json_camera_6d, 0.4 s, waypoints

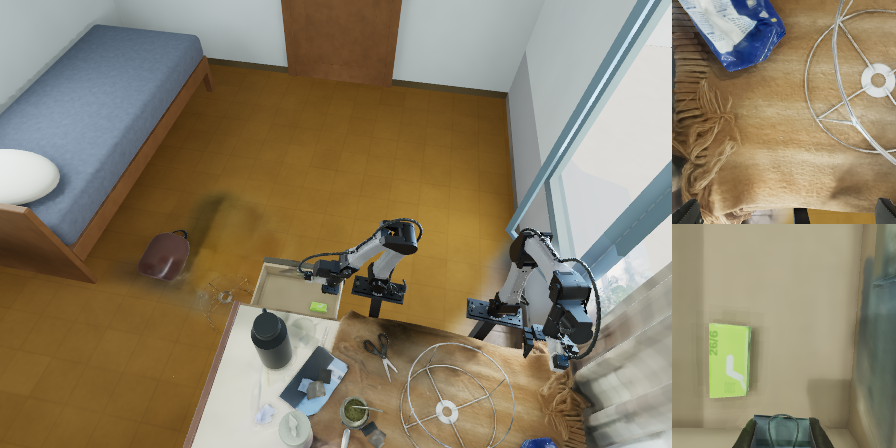R -45 266 1686, -35 48 81, 12 -83 54, 27. L 605 391 1196, -10 89 44, -97 -18 14, 93. Camera 1500, 0 -59 -81
{"right": {"position": [-0.045, 0.266, 1.686], "rotation": [-0.928, -0.292, -0.232, 0.125, -0.829, 0.545], "gripper": 0.027}, "left": {"position": [0.605, 0.391, 1.196], "rotation": [-0.202, 0.413, -0.888, -0.974, -0.179, 0.138], "gripper": 0.093}}

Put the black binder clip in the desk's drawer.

{"right": {"position": [-0.102, 0.257, 1.711], "rotation": [-0.852, -0.454, -0.261, 0.239, -0.781, 0.577], "gripper": 0.023}, "left": {"position": [0.605, 0.391, 1.196], "rotation": [-0.202, 0.413, -0.888, -0.974, -0.180, 0.138], "gripper": 0.093}}
